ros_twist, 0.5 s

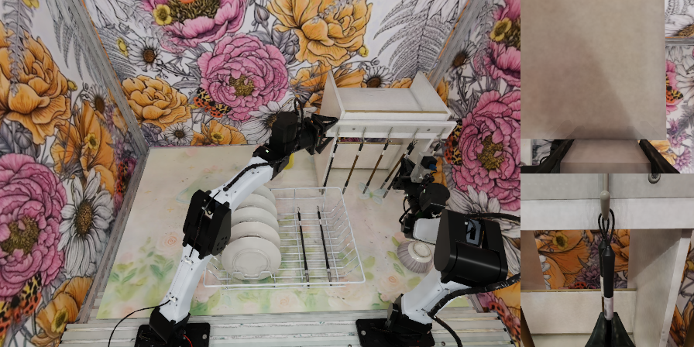R 447 -418 225, 99 -4 12, -4 -100 -2, 6. L 492 -166 333, 44 -90 -1, 1 -1 100, 59. Camera -137 63 868, 65 -1 -76, -2 -100 -1

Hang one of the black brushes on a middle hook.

right_twist: {linear: {x: 0.000, y: 0.001, z: 0.001}, angular: {x: 0.00, y: 0.00, z: 0.00}}
right_gripper: {position: 0.000}
left_twist: {linear: {x: 0.000, y: 0.000, z: 0.000}, angular: {x: 0.00, y: 0.00, z: 0.00}}
left_gripper: {position: 0.047}
